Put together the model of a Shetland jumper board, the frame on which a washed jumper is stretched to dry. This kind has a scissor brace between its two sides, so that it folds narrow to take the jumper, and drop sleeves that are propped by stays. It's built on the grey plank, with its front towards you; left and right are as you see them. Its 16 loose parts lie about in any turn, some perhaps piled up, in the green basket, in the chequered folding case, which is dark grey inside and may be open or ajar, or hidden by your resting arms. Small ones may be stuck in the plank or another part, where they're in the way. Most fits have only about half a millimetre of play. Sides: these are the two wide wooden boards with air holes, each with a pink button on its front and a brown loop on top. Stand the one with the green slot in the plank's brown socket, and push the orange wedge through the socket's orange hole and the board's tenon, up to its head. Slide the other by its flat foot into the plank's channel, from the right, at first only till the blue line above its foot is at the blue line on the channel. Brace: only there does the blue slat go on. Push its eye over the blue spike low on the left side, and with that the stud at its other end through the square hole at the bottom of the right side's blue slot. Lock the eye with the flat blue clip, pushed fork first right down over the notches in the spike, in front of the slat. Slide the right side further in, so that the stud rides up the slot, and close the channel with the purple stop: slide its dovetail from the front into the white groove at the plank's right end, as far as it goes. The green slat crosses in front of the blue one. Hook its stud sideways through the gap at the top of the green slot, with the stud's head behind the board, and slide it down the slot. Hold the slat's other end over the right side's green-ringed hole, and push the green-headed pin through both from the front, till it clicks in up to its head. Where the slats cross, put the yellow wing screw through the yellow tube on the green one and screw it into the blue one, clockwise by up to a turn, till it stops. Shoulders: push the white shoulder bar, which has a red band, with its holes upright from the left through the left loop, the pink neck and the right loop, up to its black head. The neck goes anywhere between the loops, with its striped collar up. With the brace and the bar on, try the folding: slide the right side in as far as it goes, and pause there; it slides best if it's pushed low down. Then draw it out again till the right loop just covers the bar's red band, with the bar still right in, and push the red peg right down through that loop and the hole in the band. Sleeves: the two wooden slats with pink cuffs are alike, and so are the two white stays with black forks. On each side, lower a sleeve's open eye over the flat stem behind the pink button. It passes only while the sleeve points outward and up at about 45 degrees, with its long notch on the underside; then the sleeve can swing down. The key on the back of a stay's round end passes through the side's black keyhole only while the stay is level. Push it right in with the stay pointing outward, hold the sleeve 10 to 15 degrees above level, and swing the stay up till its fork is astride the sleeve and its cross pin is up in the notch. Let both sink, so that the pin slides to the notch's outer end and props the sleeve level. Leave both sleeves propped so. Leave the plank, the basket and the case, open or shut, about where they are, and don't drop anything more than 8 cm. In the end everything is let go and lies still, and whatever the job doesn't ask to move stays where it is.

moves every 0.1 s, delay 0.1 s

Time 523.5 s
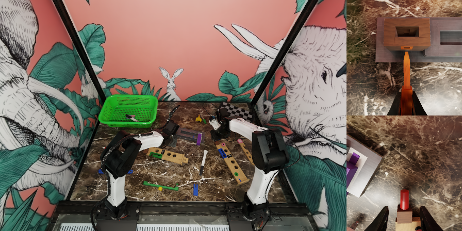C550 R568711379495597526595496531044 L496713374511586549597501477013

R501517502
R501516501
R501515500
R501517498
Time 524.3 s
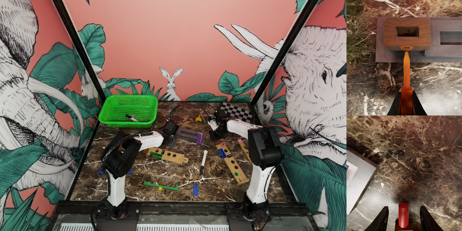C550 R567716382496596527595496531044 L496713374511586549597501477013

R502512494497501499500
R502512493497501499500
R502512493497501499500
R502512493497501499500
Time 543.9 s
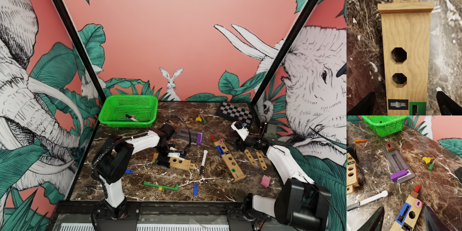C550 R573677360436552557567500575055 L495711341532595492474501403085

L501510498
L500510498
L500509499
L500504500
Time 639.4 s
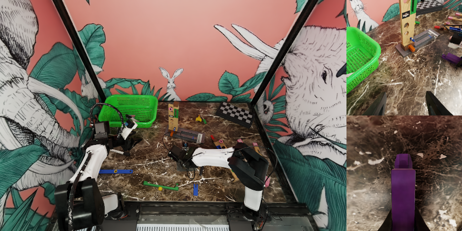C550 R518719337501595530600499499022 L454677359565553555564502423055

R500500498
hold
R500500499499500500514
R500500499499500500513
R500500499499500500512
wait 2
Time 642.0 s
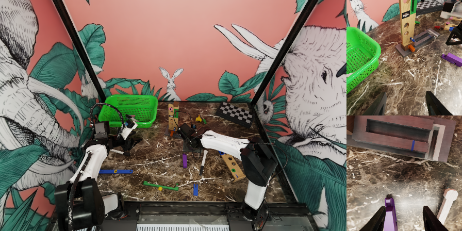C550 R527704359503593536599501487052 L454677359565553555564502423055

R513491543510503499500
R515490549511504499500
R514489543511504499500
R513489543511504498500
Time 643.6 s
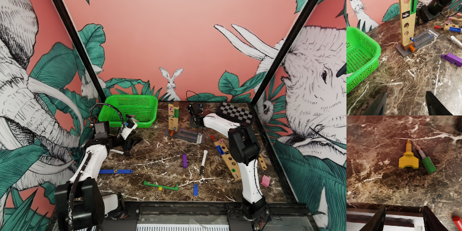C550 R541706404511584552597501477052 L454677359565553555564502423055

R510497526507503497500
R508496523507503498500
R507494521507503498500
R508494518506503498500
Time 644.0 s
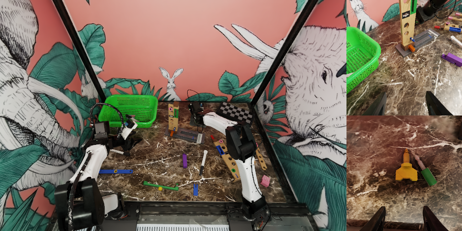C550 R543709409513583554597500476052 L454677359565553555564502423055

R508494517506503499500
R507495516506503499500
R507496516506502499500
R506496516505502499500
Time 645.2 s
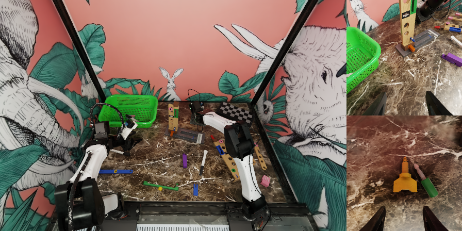C550 R544711414514582556597500475052 L454677359565553555564502423055

R503496504
R502497501
hold
hold
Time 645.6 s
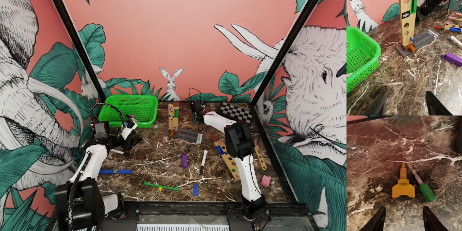C550 R545710416516580558596500474052 L454677359565553555564502423055

R499499499
R499499498
R499499499
hold
hold
R499499499
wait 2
R501506504
R502511509499499500500
R502514512499498500500
R502515511
R502518509
R500518508498498501500
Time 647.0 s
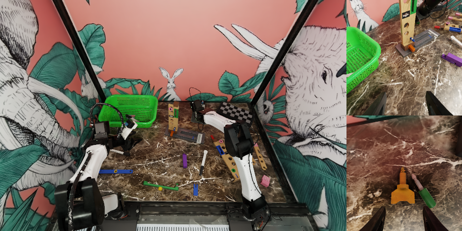C550 R547711418516580558596500474052 L454677359565553555564502423055

R498517509
R499517510
R499515508
R499514508
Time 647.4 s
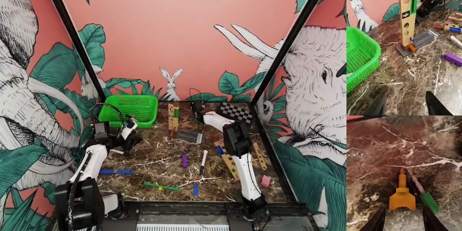C550 R547713419516580558597500474052 L454677359565553555564502423055

R499514508
R499513507
R499512506
R499511504
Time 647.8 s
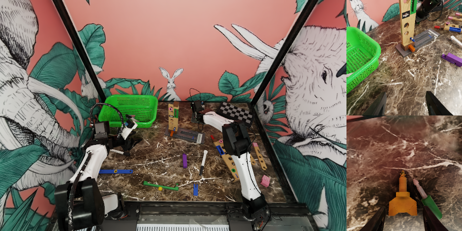C550 R547715421515580558597500474052 L454677359565553555564502423055

R499510504
R499510503
R499510503
R499509502
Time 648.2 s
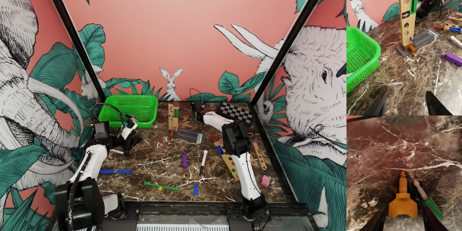C550 R547716421515580558597501475052 L454677359565553555564502423055

R499506501
hold
R499498501
R500498501
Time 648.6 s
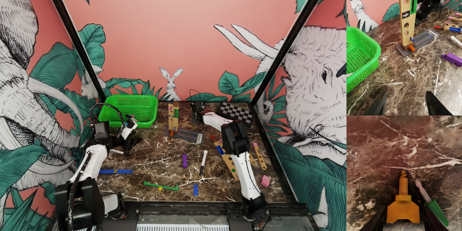C550 R547718422514581557597501475052 L454677359565553555564502423055

hold
hold
R500499500500500500460
R500499500500500500460
R500499500500500500461
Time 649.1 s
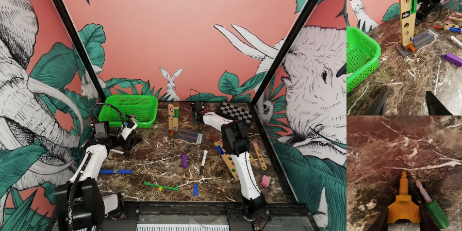C550 R546718422514581557597501475039 L454677359565553555564502423055

R500499500500500500461
R500499500500501500461
hold
hold
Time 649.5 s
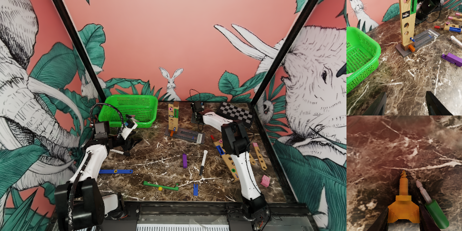C550 R546717422514581558597501475039 L454677359565553555564502423055

R501501499
R501502498
R501502499
hold
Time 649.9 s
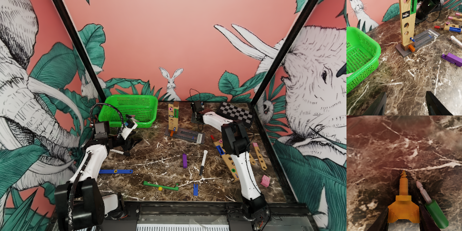C550 R546717422514581558597501475039 L454677359565553555564502423055

hold
R501490499
R500479499500499500490
R505467496499496500490
R510457492498493500490
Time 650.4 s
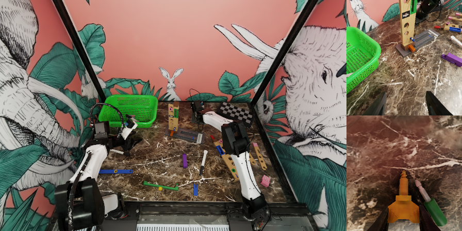C550 R547717421514582556597500475039 L454677359565553555564502423055

R519450484497486502490
R525441478497481503490
R526444472498477504490
R523452469499474505490
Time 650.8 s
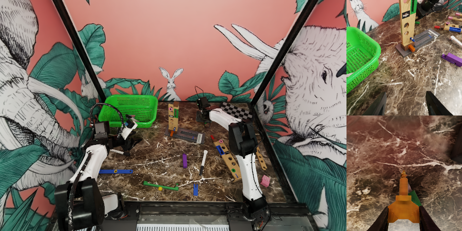C550 R555705416507585553599500486039 L454677359565553555564502423055

R513468472499476505490
R509474471501475506490
R508474470504474507490
R506474473505477506490
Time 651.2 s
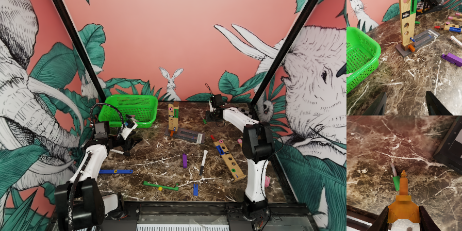C550 R562700409496587550600503503039 L454677359565553555564502423055

R507465475510477507490
R506461476514476509490
R503467476512478508490
R503467474514478508490
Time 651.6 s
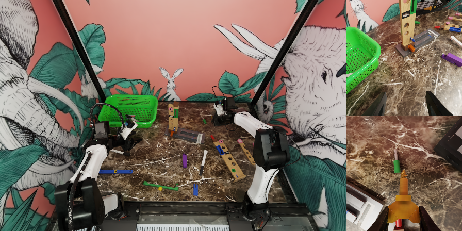C550 R569695399482585550598509520039 L454677359565553555564502423055

R501466472516476508490
R499472470514478507490
R499469468515478507490
R497469466516477507490
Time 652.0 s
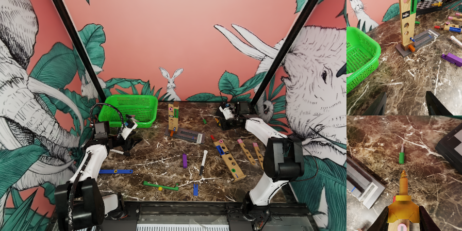C550 R573690391470579553593512535039 L454677359565553555564502423055

R495473464515478506490
R494474460515478506490
R492475457516478506490
R491479459514479506490
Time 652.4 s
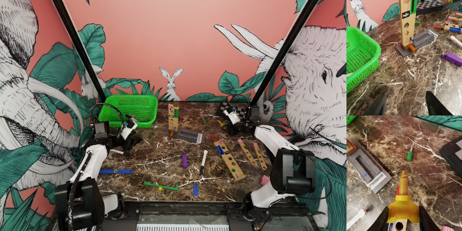C550 R576685381459572556586511550039 L454677359565553555564502423055

R490480462514480506490
R488482466513481506490
R487487466512483506490
R487489472509486505490
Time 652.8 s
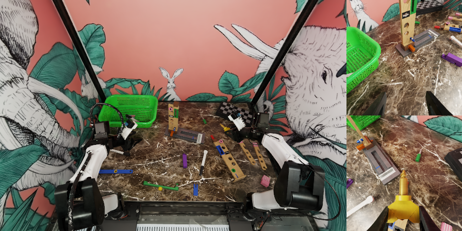C550 R576681372450565557579507561039 L454677359565553555564502423055

R487489475509488505490
R488490478508489505490
R489492478508490505490
R490491480507491505490
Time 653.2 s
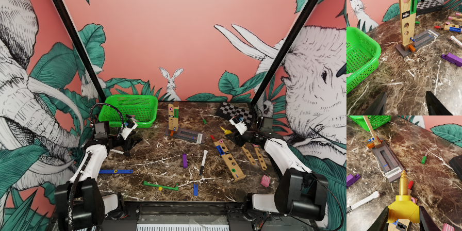C550 R576679366444560557574504568039 L454677359565553555564502423055

R490492482507491504490
R490492483507492504490
R489493481506492504490
R489493481506492505490
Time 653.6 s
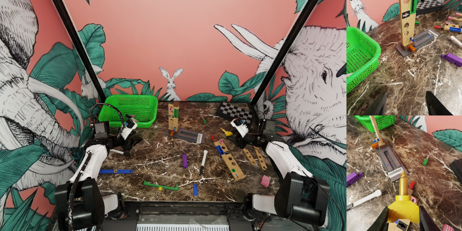C550 R576678364442558558571502570039 L454677359565553555564502423055

R490492485505493504490
R490494487504494504490
R490495489503494504490
R491495489503495504490
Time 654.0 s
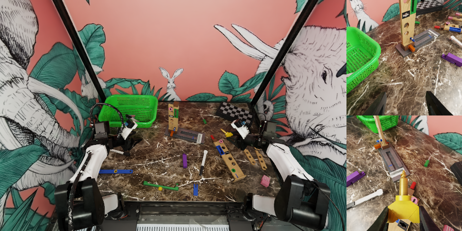C550 R575678362441556558570500571039 L454677359565553555564502423055

R491495489503495504490
R491495489503495504490
R492495491502496504490
R495496495501497503490
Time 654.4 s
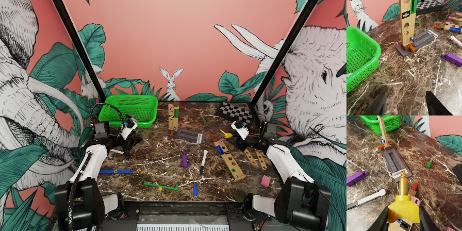C550 R574677360438553557568500574039 L454677359565553555564502423055

R497499498
hold
hold
hold
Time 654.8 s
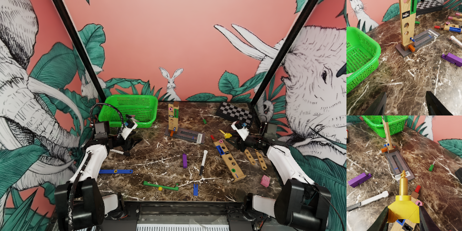C550 R573676360436552557566501575039 L454677359565553555564502423055

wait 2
R506506510497504498490
R512511520495507497490
R519517531492511495490
R525517541492514492490
R525510540495513492490
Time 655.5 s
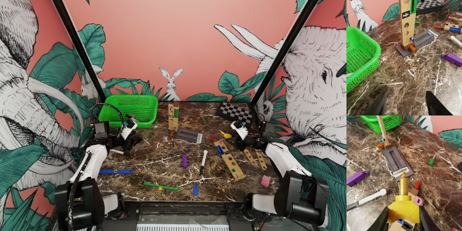C550 R576682364440558555571507570039 L454677359565553555564502423055

R527510540495514491490
R528513540494515491490
R530516542494516490490
R531519542494517490490
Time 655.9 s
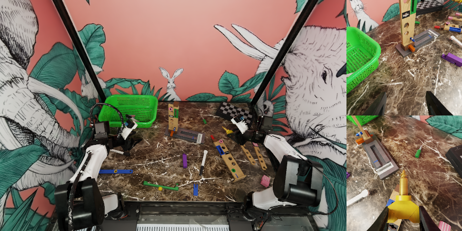C550 R583688374450566556579508561039 L454677359565553555564502423055

R531520541494518490490
R531519541494518490490
R531521540495517490490
R530524539495517490490
